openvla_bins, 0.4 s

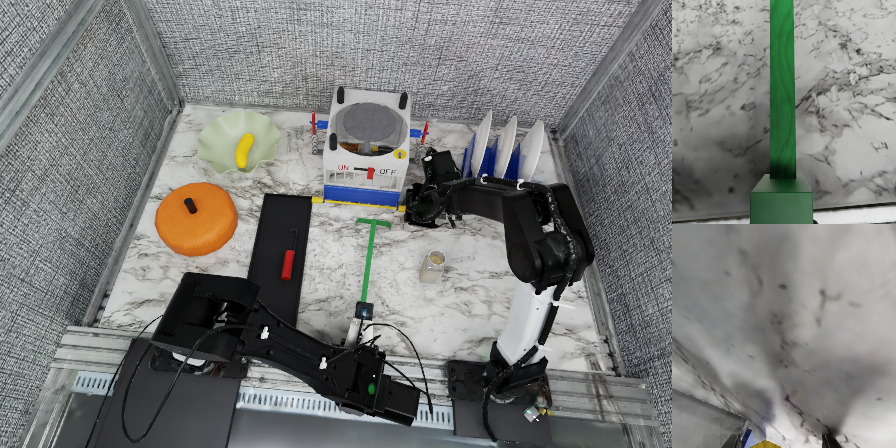R 178 -33 1013, -35 12 93, -12 98 -18, 38. L 43 249 799, 9 -8 99, 99 14 -8, 20. Camera 871, 1 -51 -86

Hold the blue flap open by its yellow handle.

128 128 128 128 128 128 104 128 128 128 128 128 128 0
